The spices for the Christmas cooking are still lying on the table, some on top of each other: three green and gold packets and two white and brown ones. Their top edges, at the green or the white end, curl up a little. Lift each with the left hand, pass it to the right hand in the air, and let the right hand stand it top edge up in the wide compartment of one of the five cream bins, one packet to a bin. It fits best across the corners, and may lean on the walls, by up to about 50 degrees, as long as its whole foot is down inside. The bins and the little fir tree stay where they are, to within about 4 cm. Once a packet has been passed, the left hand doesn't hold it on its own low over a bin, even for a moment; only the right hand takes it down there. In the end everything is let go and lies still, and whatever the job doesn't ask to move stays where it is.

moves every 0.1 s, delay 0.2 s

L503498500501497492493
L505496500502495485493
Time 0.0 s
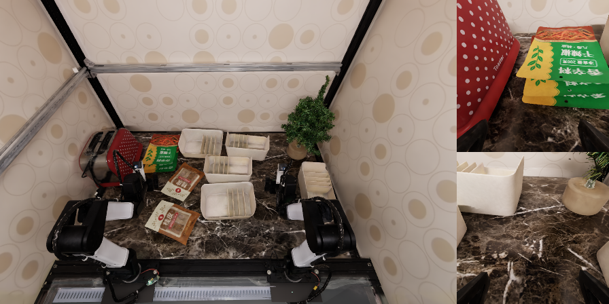C551 R562706377506545589600494497095 L401704378478541588597515518095

L507494500503492479490
L508488502505491475493
L510485504506491473490
L511485504506491473493
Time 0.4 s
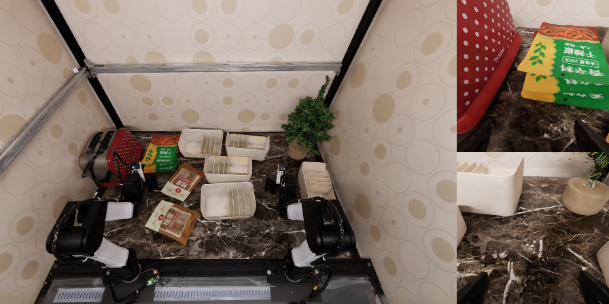C551 R562706377506545589600494497095 L401705377478544587597503523085

L512487503505491472489
L512488502505491472493
L511487502505490472490
L511487502505490472493
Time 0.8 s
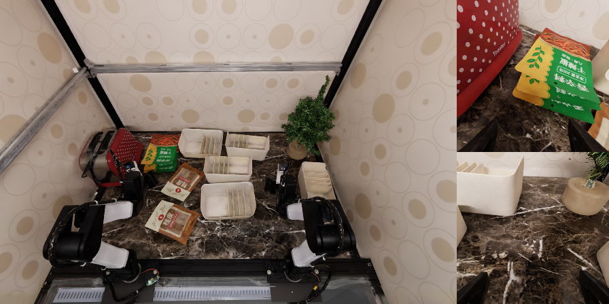C551 R562706377506545589600494497095 L404702378481546587592478532072

L511486503505490472489
L511486503505490472493
L511486503505491472490
L512486503505491472493
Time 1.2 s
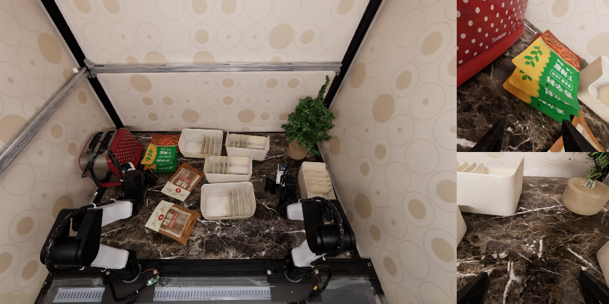C551 R562706377506545589600494497095 L406700378484548586580455540059

L512485503505491472490
L512485503505490472493
L512484503506490472490
L511484503506490472493
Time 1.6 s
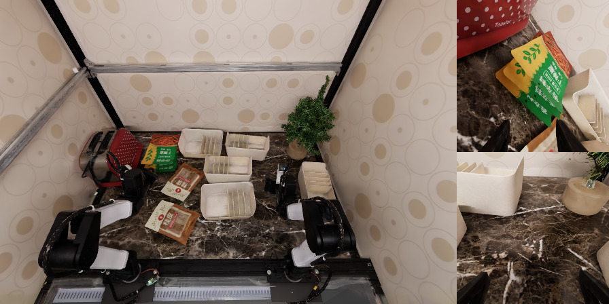C551 R562706377506545589600494497095 L409698378488549587561435545047

L510484505505491472490
L508483508504491472494
L505482516502493472500
L502482522500494472500
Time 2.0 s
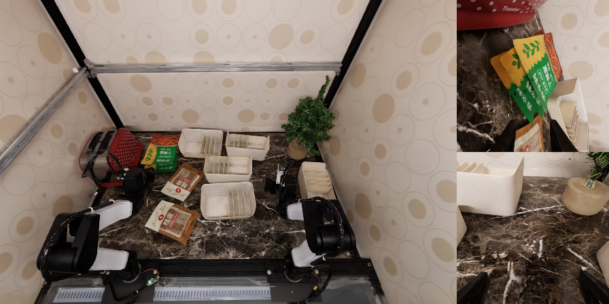C551 R562706377506545589600494497095 L411695379492549587538421548034

L501488518499497479500
L498503515497498483500
L499514510495499486500
L499513509496499490500
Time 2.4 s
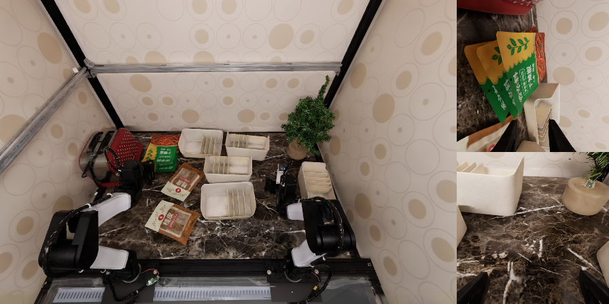C551 R562706377506545589600494497095 L412689385498547588516413547033

L500508508499500493500
L500504506501500496500
L499504506
L498505506
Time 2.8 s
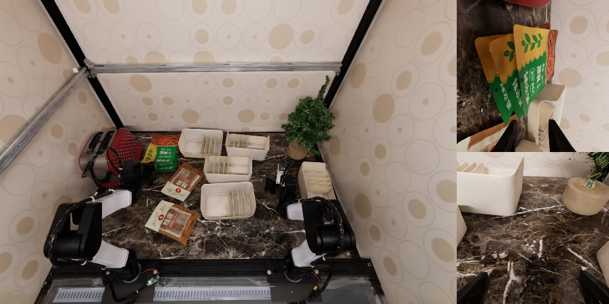C551 R562706377506545589600494497095 L412695387502552585507415552033

L498505505
L498507504
L497506503
L497505501
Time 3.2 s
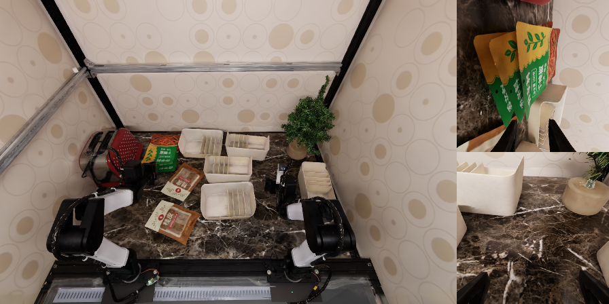C551 R562706377506545589600494497095 L412696388503551586507414551033

L497504500
L497504499
L497504499
L497505498
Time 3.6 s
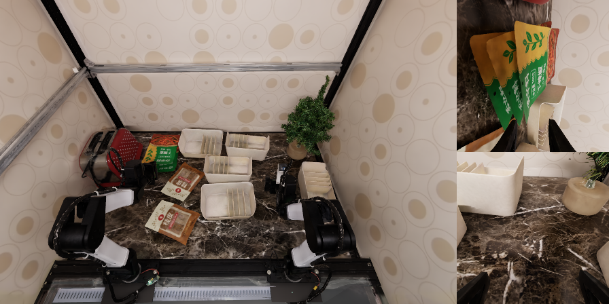C551 R562706377506545589600494497095 L412697389503550586506414550033

L498504498
L499503499
hold
hold
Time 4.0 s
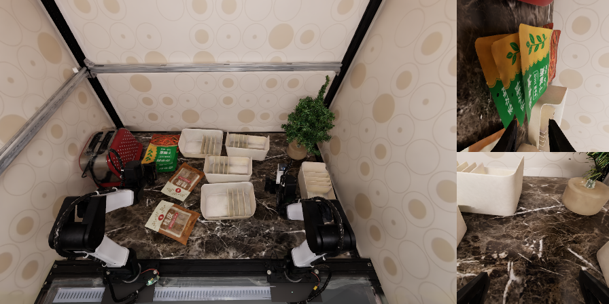C551 R562706377506545589600494497095 L411698388503550586506414550033

hold
hold
R491490494502499499494 L500502502
R481480487504497498494 L500504505501500500500
R474471481506496497500 L500505507502501500500
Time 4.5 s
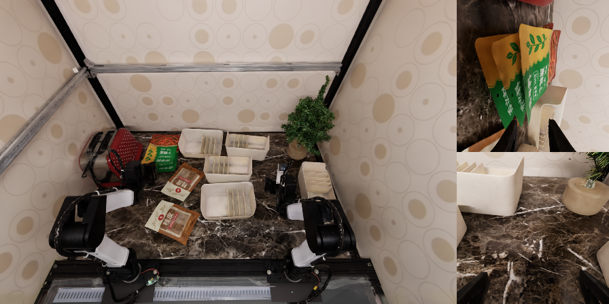C551 R562706377506545589600494497094 L411698389503550586506414550033

R481476486505498497500 L501502507
R485479485504499497493 L500501507
R485483483502500496493 L501502507
R479478478504498496500 L500505508501500500500
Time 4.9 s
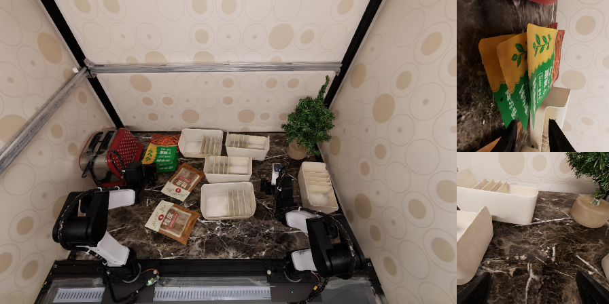C551 R554697373500538592600493503088 L411701390503550586505414550033

R485482484503500497500 L500504507
R488484484503501496493 L500501509
R486485483502501495493 L500498512501500501500
R480477479504499495500 L500498514
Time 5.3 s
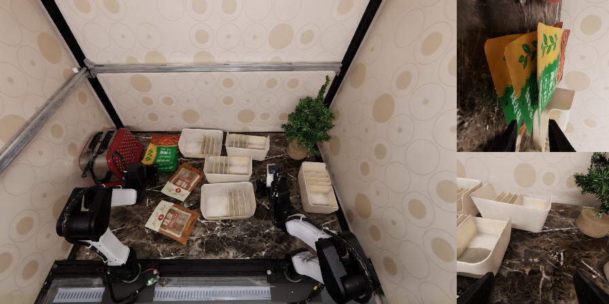C551 R546690368497532595599490507081 L411704390503551586505414551033

R488481484503500496500 L500496513
R490481486503501495493 L501495514
R487480486503501495493 L501495516
R479471483505500495500 L502494519
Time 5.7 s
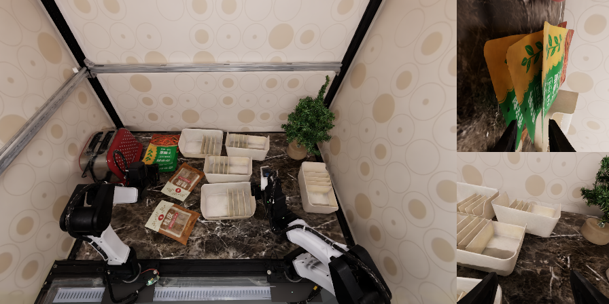C551 R539683363493528596599488511075 L411706392503552585505415552033

R486471489506501496500 L502494516
R488468490507502496493 L502494516
R487469488506502496493 L502494517
R480463483507500496500 L503494520
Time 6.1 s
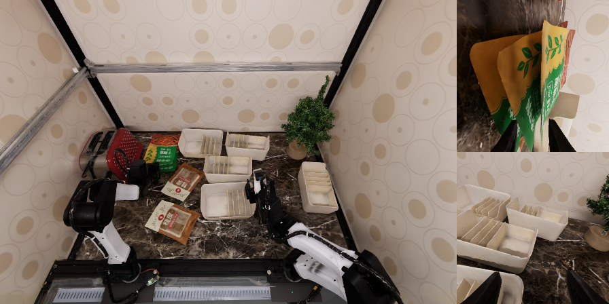C551 R531678358490525596597483515069 L411707395503552585505415552033

R487467488507501497500 L503493517
R489468489507502497493 L503491518
R487469488507502496493 L503490519
R480463484508500496500 L503490523503501500500
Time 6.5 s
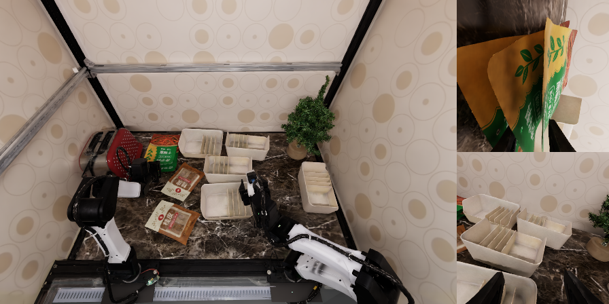C551 R524670353486519597596480518062 L411709398503553585505415553033

R486468489507501498500 L503489519503501500500
R488469489506502497493 L504488515503501500493
R486469488506502497493 L504488510503501500493
R478463483507500497500 L503488510504501500500
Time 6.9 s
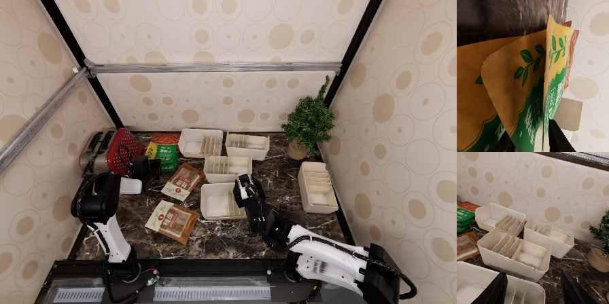C551 R517662348483514598595476520056 L411709402503553585505415553032

R486469488506501498500 L503487510504501501500
R487469489507502497494 L503487510504501501473
R486467488507502497494 L503488508503501501473
R478460483508500498500 L502493505502501501489
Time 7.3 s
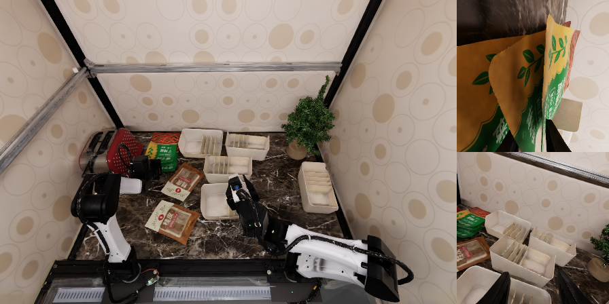C551 R509655343479509597593471523049 L411709403503553585505415553019

R485465488507500500500 L501509495496501501495
R485465492507501501495 L501511492496500501500
R483465495507501500495 L501511493496500501500
R481469505506500501500 L500501493496500501500
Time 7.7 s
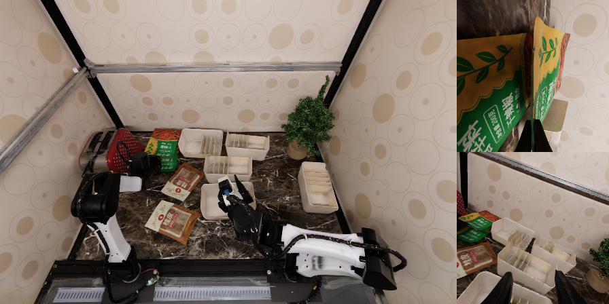C551 R502647339476504597591466524044 L411704406503547588505412547003

R486474516505500502500 L501491493496501501498
R494482515503501502500 L501481493496501501498
R497486510502500502500 L500473494496501501498
R497486502502499503500 L500466498
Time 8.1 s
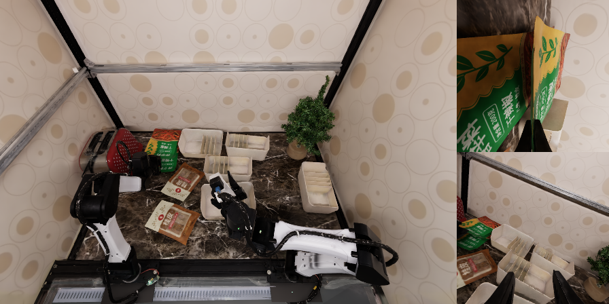C551 R497642340477501597590463522041 L411703406503549587505413548003

R497487500502499503500 L500460501
R497487500502499503500 L503450499505502501498
R498488500502499503500 L506441497509503501498
R499490501501499503500 L508434497513504501498
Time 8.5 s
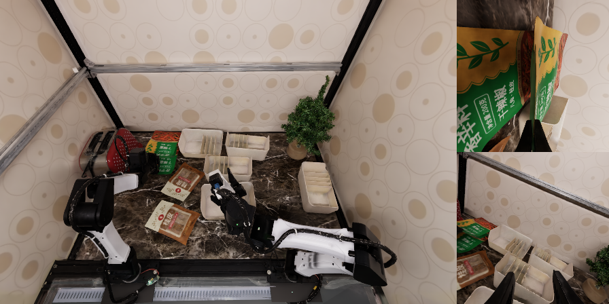C551 R497641342477500597590462521041 L411699403504555583505417555003

R499494500 L515429495518507502498
R499497500 L522424494522510503498
L520430500523509502498
L521427502525510501498
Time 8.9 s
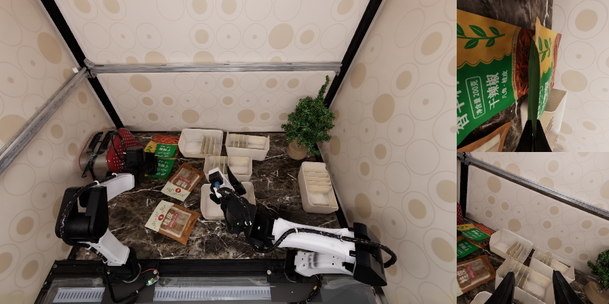C551 R496639342476498597591464522041 L413693398505558581509419558003

L526424504524512502498
L524426506524510501498
L521428510524509500498
L527424509523511499498
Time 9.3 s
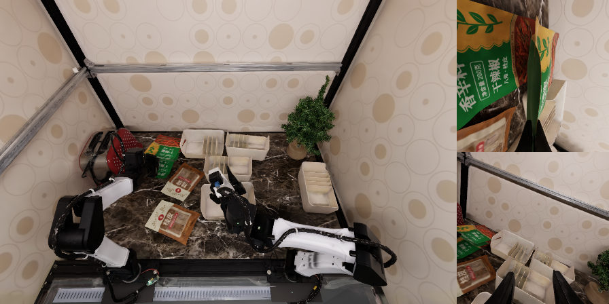C551 R496638342476498597591464522041 L417690393509558581516419557002

L523427511523510499498
L522426512524509498498
L519427517525508497498
L516427520526506496498
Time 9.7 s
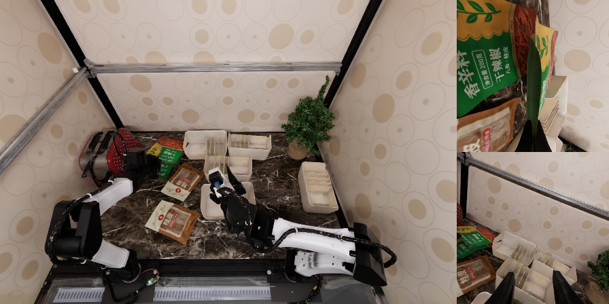C551 R496638342476498597591464522041 L421689390512560579521421557003

L515427520526506496498
L514427520526506495498
L513429520525505495498
L523428515523509497498
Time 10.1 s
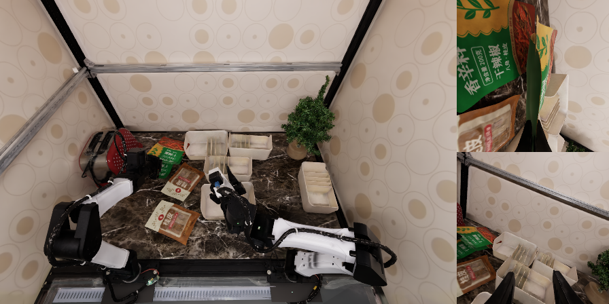C551 R496639342476498597591464522041 L422687389513560579523421557003

L533434507519513500498
L539445499513515503498
L538460493506515505498
L525478496503510504498
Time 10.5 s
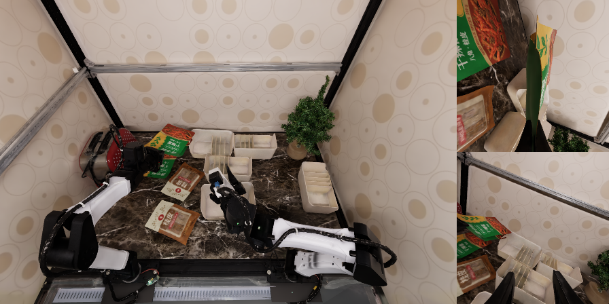C551 R496639342476499597591464522041 L429671390522549584526414543003

L518486495501508506498
L515490494499506508498
L519485493499507509498
L512485499501504507498
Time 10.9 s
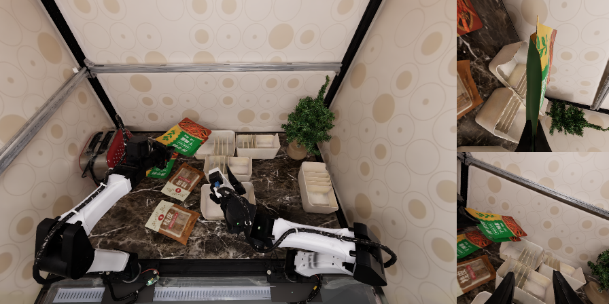C551 R496639342476499597591464522041 L443662386538548579536414536003

L515482499502505507498
L516483498501505508498
L521483496500507509498
L515490501501504507498
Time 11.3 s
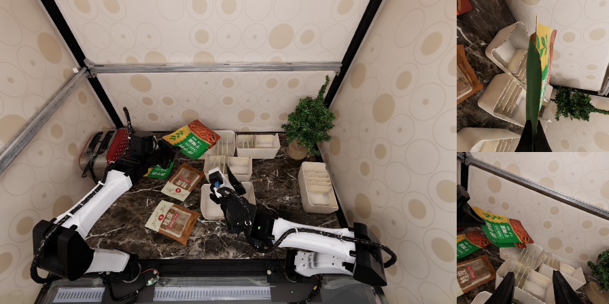C551 R496639342476499597591464522041 L451656381544553573545417533003

L515494503500504508498
L517500504497505509498
L523498502496507511498
L517502506498504509498
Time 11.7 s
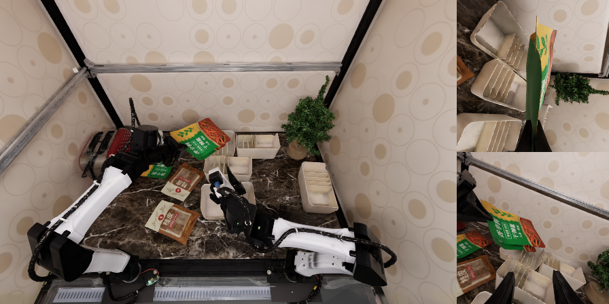C551 R496639342476499597591464522041 L460648375550555567552419527003

L518502504498505509498
L519502504497505510498
L523501505496506511498
L519504507497505509498
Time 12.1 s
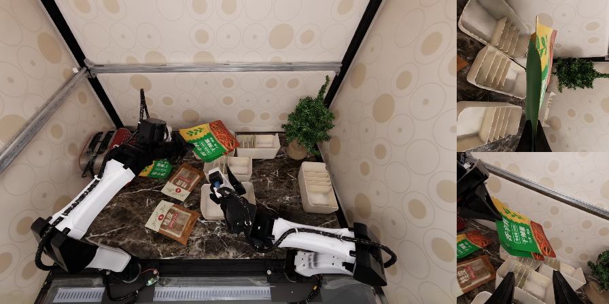C551 R496639342476499597591464522041 L469642371555559559560423522003

L515507507497503508498
L510511509497502508498
L510512511497501509498
L511512512498501508498
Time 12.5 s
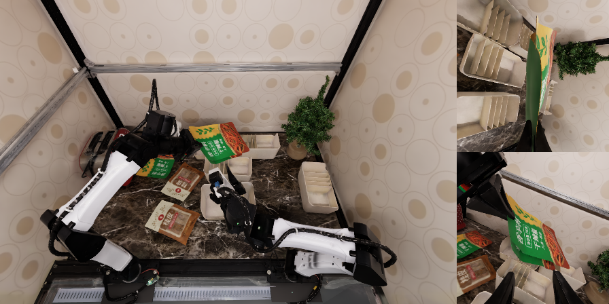C551 R496639342476499597591464522041 L477636367558563551566427516003

L509513513498500507498
L507514515499499506498
L506515516499498506498
L507515517499498506498
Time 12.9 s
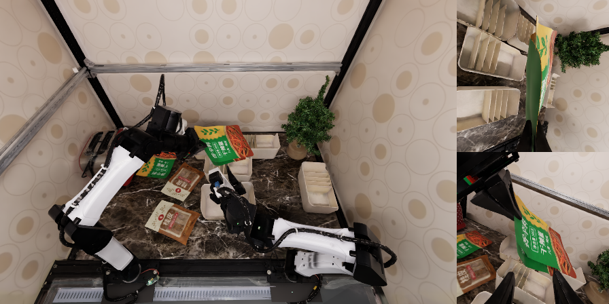C551 R496639342476499597591464522041 L481634365558566547570430513003

L507515517499498505498
L507514518499498505498
L504516518499497505498
L503517519500496505498
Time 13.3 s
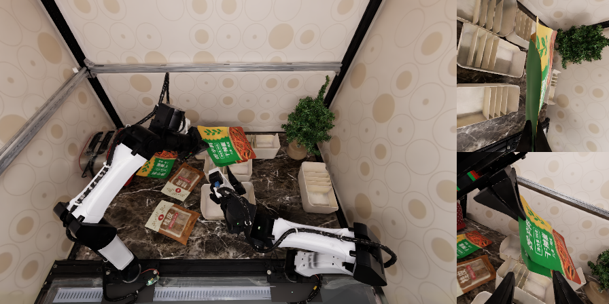C551 R496639342476499597591464522041 L483633363559568544572431511003

L501519520500496504498
L500519521500495504498
L500518522500495504498
L500518522500495504498
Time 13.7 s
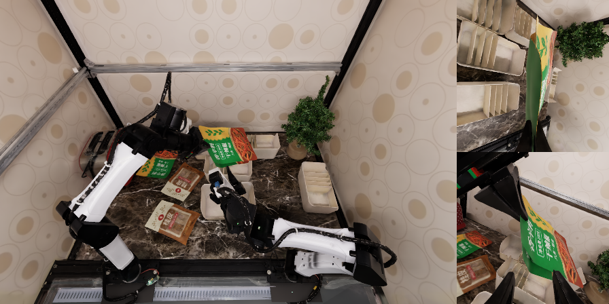C551 R496639342476499597591464522041 L484633363559569543572432510003

L500516521500495503498
L500510516501496502498
L499502510502497500498
L499497506502498499498
